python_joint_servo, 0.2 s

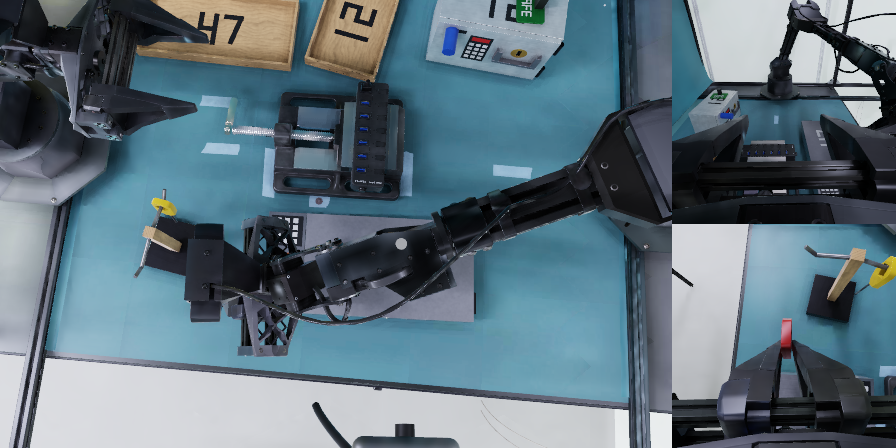R joints 22 36 -24 -14 40 26, -214 141 140, -9 63 -77, 99 9 -5, 7. L joints -1 -53 68 -1 -15 0, -4 176 297, -1 -100 -2, -100 1 3, 70. Camera -250 14 790, 20 1 -98, 8 -100 1
right.servo_j([0.388, 0.632, -0.421, -0.247, 0.703, 0.445])
right.gripper.move(0.007)
left.servo_j([-0.016, -0.934, 1.190, -0.018, -0.255, -0.007])
left.gripper.move(0.070)

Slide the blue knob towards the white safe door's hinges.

right.servo_j([0.344, 0.535, -0.323, -0.141, 0.791, 0.281])
right.gripper.move(0.000)
left.servo_j([-0.016, -0.918, 1.174, -0.046, -0.242, 0.004])
left.gripper.move(0.034)
